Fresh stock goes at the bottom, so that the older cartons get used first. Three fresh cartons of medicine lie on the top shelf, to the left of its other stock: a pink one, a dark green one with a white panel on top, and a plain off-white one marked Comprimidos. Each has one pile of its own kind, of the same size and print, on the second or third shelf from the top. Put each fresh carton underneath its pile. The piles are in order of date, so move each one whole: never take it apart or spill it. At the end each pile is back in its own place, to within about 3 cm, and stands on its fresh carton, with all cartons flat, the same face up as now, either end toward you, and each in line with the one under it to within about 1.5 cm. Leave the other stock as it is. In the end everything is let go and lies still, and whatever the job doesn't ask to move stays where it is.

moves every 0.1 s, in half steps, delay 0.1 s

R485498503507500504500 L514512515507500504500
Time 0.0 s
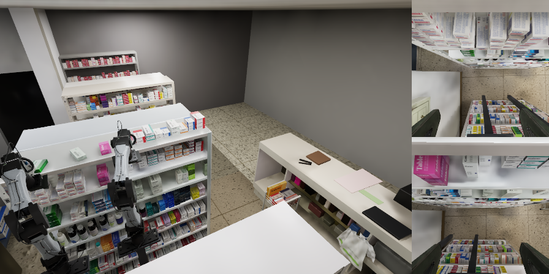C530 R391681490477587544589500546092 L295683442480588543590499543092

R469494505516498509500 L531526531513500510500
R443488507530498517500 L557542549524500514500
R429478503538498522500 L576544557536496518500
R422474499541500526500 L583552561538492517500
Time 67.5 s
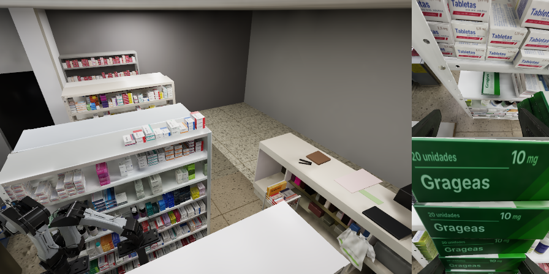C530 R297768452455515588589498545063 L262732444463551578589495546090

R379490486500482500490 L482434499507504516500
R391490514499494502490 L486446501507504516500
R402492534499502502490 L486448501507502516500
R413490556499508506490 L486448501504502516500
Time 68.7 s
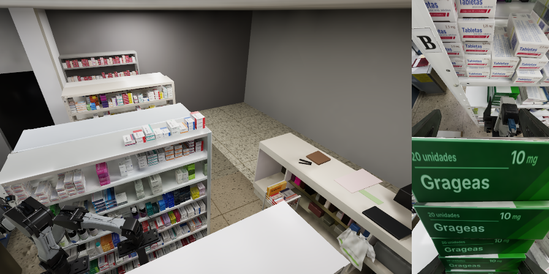C530 R265772470464515592593496537063 L260722444461546580590500544090

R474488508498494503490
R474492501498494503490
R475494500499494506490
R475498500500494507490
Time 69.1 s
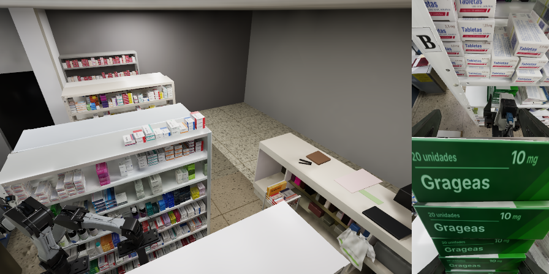C530 R265773471465516592593495536063 L260722444461546580590500544090

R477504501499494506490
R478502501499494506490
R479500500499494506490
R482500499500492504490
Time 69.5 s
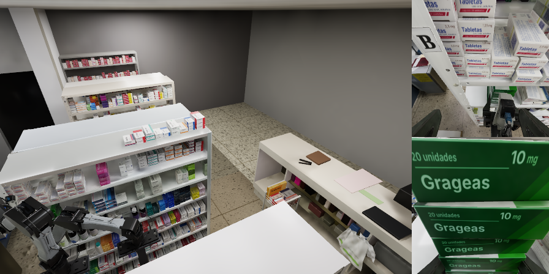C530 R264774471465515592593496536063 L260722444461546580590500544090

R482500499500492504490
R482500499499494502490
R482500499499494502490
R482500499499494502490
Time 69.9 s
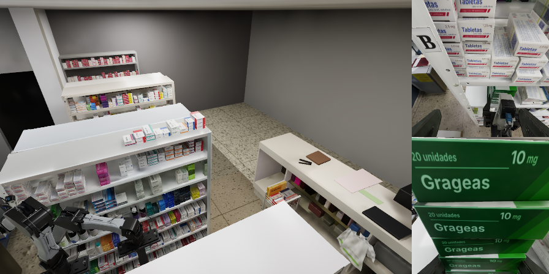C530 R264775471465515592593497536063 L260722444461546580590500544090

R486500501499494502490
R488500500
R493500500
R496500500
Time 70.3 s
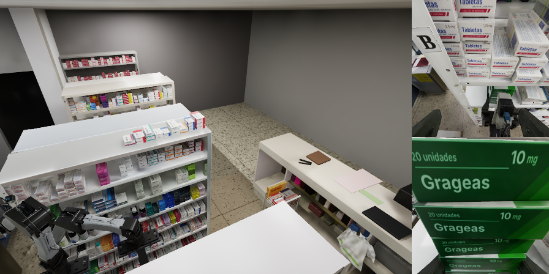C530 R263775471463515592593498537063 L260722444461546580590500544090

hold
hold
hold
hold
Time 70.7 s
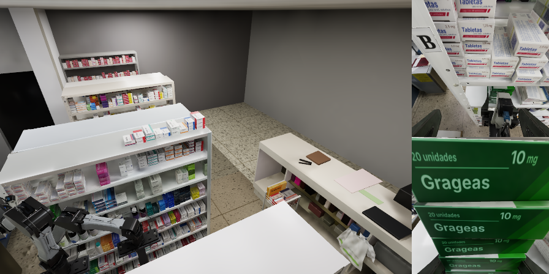C530 R262775471463515592592498538063 L260722444461546580590500544090

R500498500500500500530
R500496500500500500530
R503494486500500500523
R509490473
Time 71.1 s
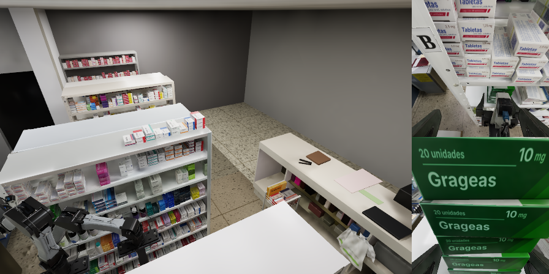C530 R262775471461515591592498539091 L260722444461546580590500544090

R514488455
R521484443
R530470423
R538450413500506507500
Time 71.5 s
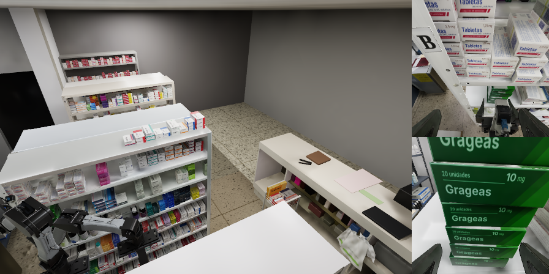C530 R264779466461517590591494541091 L260722444461546580590500544090

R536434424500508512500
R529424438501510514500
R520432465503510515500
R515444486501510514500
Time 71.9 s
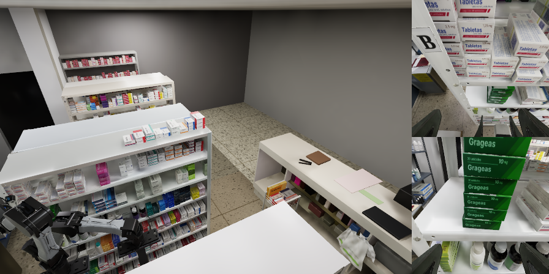C530 R268778454459518590590493542091 L260722444461546580590500544090

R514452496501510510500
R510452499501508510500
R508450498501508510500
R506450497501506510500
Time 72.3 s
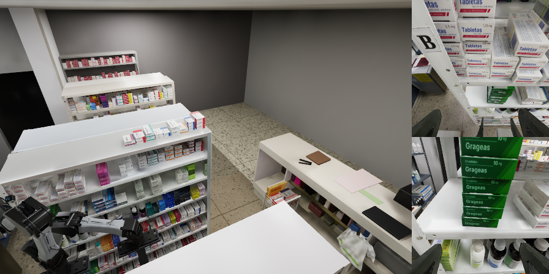C530 R270777453461517590591494541091 L260722444461546580590500544090

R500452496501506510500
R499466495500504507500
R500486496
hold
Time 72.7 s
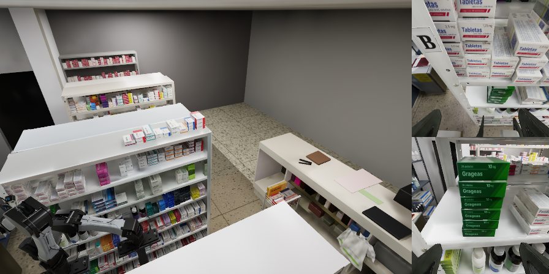C530 R270771453463515592592499538091 L260722444461546580590500544090

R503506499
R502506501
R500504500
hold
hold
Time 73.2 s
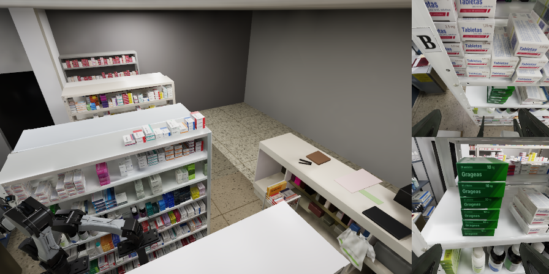C530 R270771453463515592593498538091 L260722444461546580590500544090

hold
hold
hold
hold
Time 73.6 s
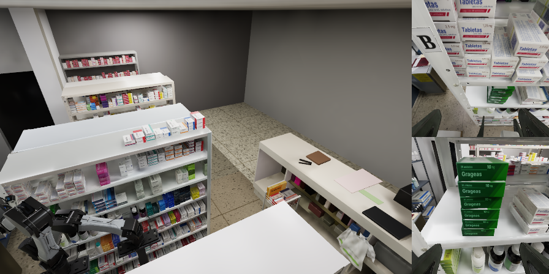C530 R270771453463515592593498538091 L260722444461546580590500544091

hold
hold
hold
hold
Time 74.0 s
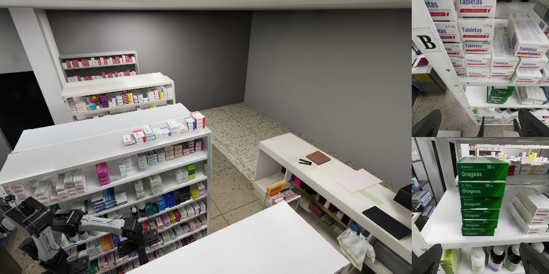C530 R270771453463515592593498538091 L260722444461546580590500544091

hold
hold
hold
hold
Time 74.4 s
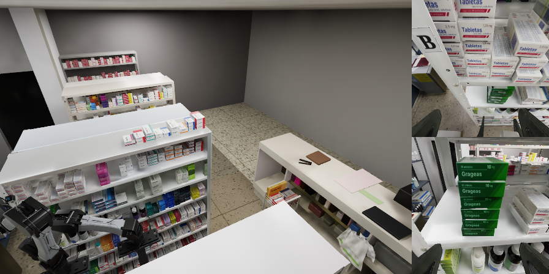C530 R270771453463515592593498538091 L260722444461546580590500544091

done
